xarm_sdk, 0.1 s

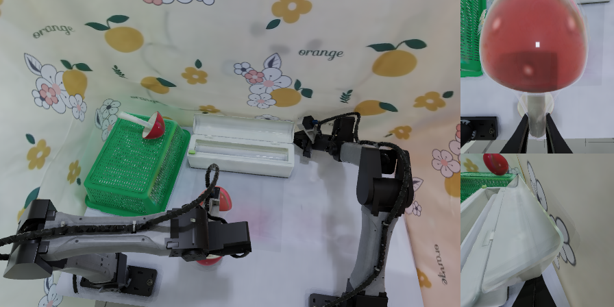R 510 -130 50, 24 94 -26, 97 -23 5, 0. L 119 71 149, 36 1 -93, -3 -100 -2, 23. Camera -69 -8 864, 51 7 -86, 14 -99 0
right.set_servo_cartesian([510.5, -130.4, 50.3, 170.1, -74.7, 86.1])
right.set_gripper_position(0)
left.set_servo_cartesian([119.0, 70.9, 148.9, -178.9, -21.3, -2.1])
left.set_gripper_position(212)

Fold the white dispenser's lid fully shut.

right.set_servo_cartesian([506.8, -132.0, 97.8, 154.3, -76.2, 102.4])
left.set_servo_cartesian([143.9, 101.7, 171.2, -179.7, -23.1, 7.7])
left.set_gripper_position(0)
